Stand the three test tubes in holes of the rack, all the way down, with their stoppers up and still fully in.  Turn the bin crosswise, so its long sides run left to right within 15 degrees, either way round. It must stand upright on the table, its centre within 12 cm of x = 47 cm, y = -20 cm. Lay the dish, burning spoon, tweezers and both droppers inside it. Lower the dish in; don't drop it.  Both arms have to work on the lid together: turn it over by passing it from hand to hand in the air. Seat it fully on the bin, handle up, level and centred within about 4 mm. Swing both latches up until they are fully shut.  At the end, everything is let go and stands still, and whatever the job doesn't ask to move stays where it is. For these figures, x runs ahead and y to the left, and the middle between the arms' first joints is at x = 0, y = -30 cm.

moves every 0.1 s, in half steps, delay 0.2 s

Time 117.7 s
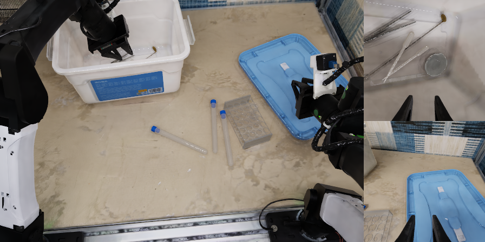C560 R567647364475534591596498527024 L459649388535593512591464520029

R497516454476478494500 L526386440508508497500
R495514454476478496500 L539396435506508496500
R493514451476478496500 L559416434506508498500
R493514451476478496500 L565434434504506500500
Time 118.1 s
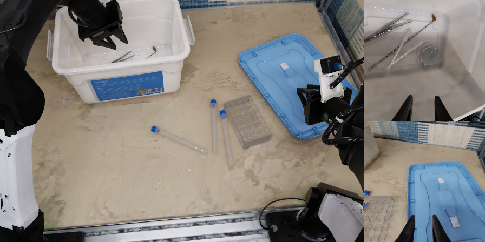C560 R570648360472543586594497533024 L459636384535593513591463517029

R494514449476478498500 L563448436
R489510459482480501500 L562460440502500502500
R482508471486484503500 L560468442502500502500
R477508478492486505500 L560472448502500502500
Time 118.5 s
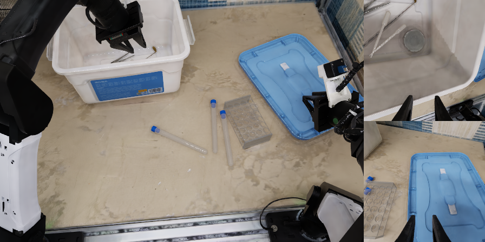C560 R572648355469551580593496538024 L471631376535593511593464512029

R481504485494490506500 L560480448502498504495
R485500489496492506500 L560484450502498504495
R487500491496492506500 L558492452502498504500
R488496495498494506500 L557504456502498504500
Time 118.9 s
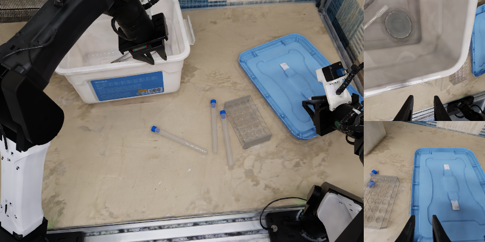C560 R571650352467555577591497542024 L485632367531595508594468510026

R494494498 L555514460502498506500
R496498498 L557518464502498506500
L558526468502498506500
L558542472500496506500
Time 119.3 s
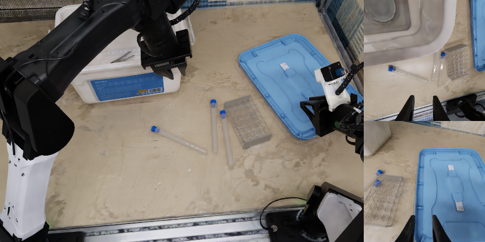C560 R570649351463554575590499545024 L495635358527596506596472507025

L558552474497496508500
L558554472497498508500
L558550472497498508500
L560544472499498508500
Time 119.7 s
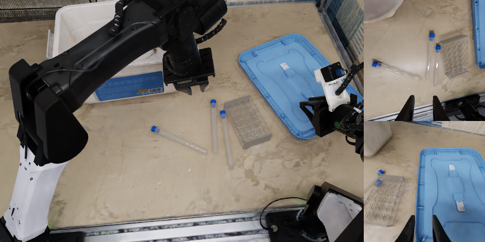C560 R570649351463554575589500545024 L504640352524597505597476506025

L560540474502498506500
L558540476502498506500
L550536477500498506500
L535524488
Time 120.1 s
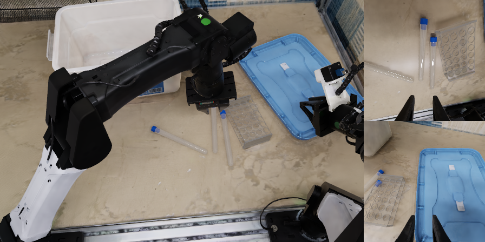C560 R570649351463554575589500545024 L516652345517598501598483504025

L517524493500496504500
L504524498500496506500
L504524502
L504530500
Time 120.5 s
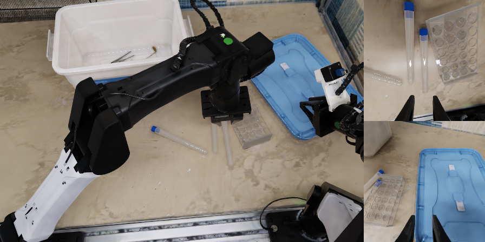C560 R570649351463554575589500545024 L522658342515599501599485504025

L506526500500498504500
L504522498
L504518500
L504514502500500502500
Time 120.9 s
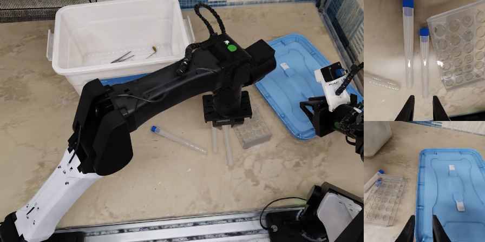C560 R570649351463554575589500545024 L523663341513599501599487505025

L502514500
L500518500
L502510500
L500504500
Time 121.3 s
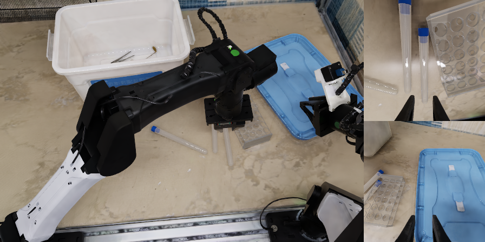C560 R570649351463554575589499545024 L524665341512599500599488505025

L496504500
L496504500
L496504500
L496504500
L496504500
L496502500
L496500498
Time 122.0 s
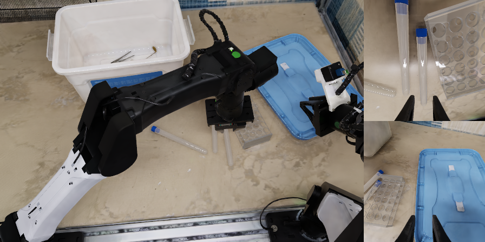C560 R570649351463554575589499545024 L525666341512599501599488505025

L496498498
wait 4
L500496502
L500496502
L500494502
L502494502
L502494502
L502494502
L502494502
L502494502
L502496502
L502494502
L502496502
L504514502498498496500
L506530504497498492500
L504536500497496492500
L508532499497498492500
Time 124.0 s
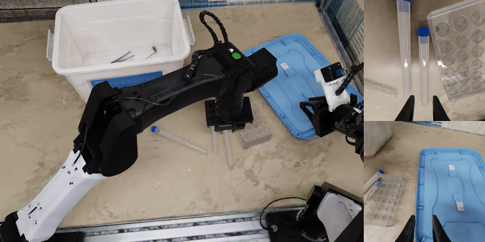C560 R570649351463554575589499545024 L524668341511599500599489505025

L516512505501498488500
L518502507503498486500
L512506503501498490500
L508504501499498492500
